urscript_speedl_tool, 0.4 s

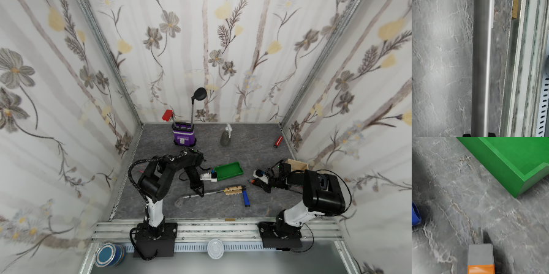R 306 881 365, -70 65 28, 34 -3 94, 17. L -12 823 275, 37 72 -58, 7 -65 -76, 11. Camera 897, 1 78 63, 100 -1 0

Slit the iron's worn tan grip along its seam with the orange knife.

speedl(in_tool([-0.001, 0.000, -0.001, 0.01, -0.02, 0.01]), a=5) # right
rq_move(255) # right
speedl(in_tool([0.001, 0.001, 0.001, -0.01, 0.01, -0.01]), a=5) # left
rq_move(255) # left
